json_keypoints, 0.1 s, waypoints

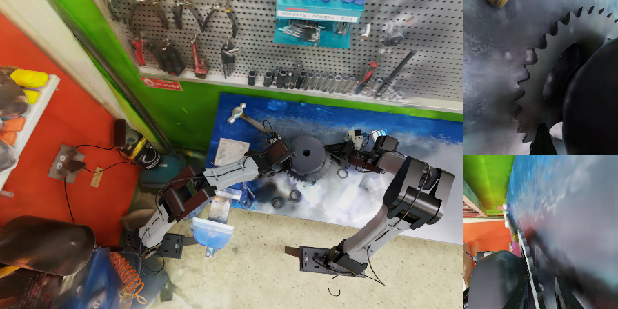R 401 -311 22, 42 81 -41, -13 -39 -91, 29. L 333 -149 20, 29 -50 -81, 11 -83 55, 0. Camera 48 -1 890, 33 7 -94, 9 -100 -4
{"right": {"points": [351.1, -408.4, 70.8, 404.3, -301.4, 44.1, 397.8, -320.3, -0.4]}, "left": {"points": [297.7, -88.8, 117.4, 333.7, -157.7, 25.4, 331.5, -141.1, 14.3]}}

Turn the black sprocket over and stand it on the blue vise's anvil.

{"right": {"points": [339.6, -372.9, 75.4, 391.5, -264.0, 54.6, 383.5, -279.8, 9.2]}, "left": {"points": [295.2, -80.7, 98.6, 328.6, -142.5, 0.7, 325.9, -125.2, -9.0]}}
